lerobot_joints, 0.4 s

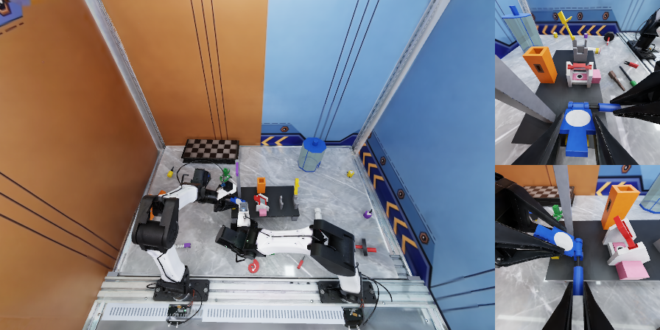R joints 74 115 74 -22 53 58, 251 77 87, 85 4 -53, 4 -100 0, 13. L joints -8 102 57 -25 63 67, 321 114 106, 5 -90 -43, -100 -6 1, 40. Camera -131 52 897, 64 1 -77, 1 -100 -1
{"right_j1.pos": 73.8, "right_j2.pos": 115.1, "right_j3.pos": 74.4, "right_j4.pos": -22.2, "right_j5.pos": 52.8, "right_j6.pos": 58.3, "right_grip.pos": 14, "left_j1.pos": -7.9, "left_j2.pos": 102.0, "left_j3.pos": 57.0, "left_j4.pos": -25.2, "left_j5.pos": 62.8, "left_j6.pos": 67.2, "left_grip.pos": 43}

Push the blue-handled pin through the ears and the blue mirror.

{"right_j1.pos": 71.8, "right_j2.pos": 116.0, "right_j3.pos": 75.5, "right_j4.pos": -20.7, "right_j5.pos": 52.0, "right_j6.pos": 55.7, "right_grip.pos": 0, "left_j1.pos": -7.9, "left_j2.pos": 102.0, "left_j3.pos": 57.0, "left_j4.pos": -25.2, "left_j5.pos": 62.7, "left_j6.pos": 67.2, "left_grip.pos": 0}
